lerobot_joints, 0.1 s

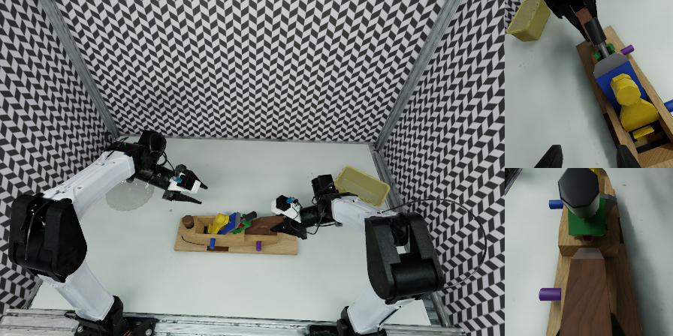R joints 10 95 51 -29 -59 -71, 278 -109 97, -1 86 -50, 100 0 -2, 22. L joints -10 98 80 -58 53 103, 322 109 187, -2 -81 -58, -87 30 -39, 42. Camera -110 -51 817, 65 2 -76, 4 -100 1
{"right_j1.pos": 9.7, "right_j2.pos": 95.0, "right_j3.pos": 51.1, "right_j4.pos": -29.3, "right_j5.pos": -59.2, "right_j6.pos": -70.7, "right_grip.pos": 23, "left_j1.pos": -10.3, "left_j2.pos": 98.3, "left_j3.pos": 80.1, "left_j4.pos": -58.3, "left_j5.pos": 53.3, "left_j6.pos": 103.0, "left_grip.pos": 44}

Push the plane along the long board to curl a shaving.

{"right_j1.pos": 10.7, "right_j2.pos": 94.7, "right_j3.pos": 50.5, "right_j4.pos": -26.4, "right_j5.pos": -58.7, "right_j6.pos": -68.0, "right_grip.pos": 0, "left_j1.pos": -10.3, "left_j2.pos": 98.3, "left_j3.pos": 80.1, "left_j4.pos": -58.3, "left_j5.pos": 53.3, "left_j6.pos": 103.0, "left_grip.pos": 45}
